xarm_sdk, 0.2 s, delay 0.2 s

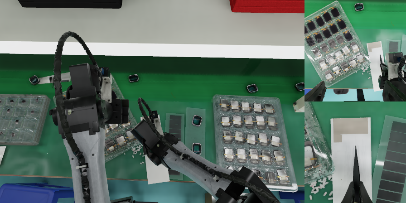R 259 64 52, 41 6 -91, 16 -99 1, 9. L 284 202 273, 42 -1 -91, 1 -100 2, 88. Camera 41 58 836, 44 3 -90, 3 -100 -2
right.set_servo_cartesian([259.2, 64.2, 51.6, 179.6, -24.8, 9.4])
right.set_gripper_position(87)
left.set_servo_cartesian([283.8, 201.7, 272.8, 178.9, -25.0, 1.1])
left.set_gripper_position(799)

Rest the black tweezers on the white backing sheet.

right.set_servo_cartesian([256.4, 61.0, 24.7, 179.2, -23.7, 9.5])
right.set_gripper_position(53)
left.set_servo_cartesian([332.5, 220.7, 145.2, 178.0, -14.0, 14.4])
left.set_gripper_position(695)
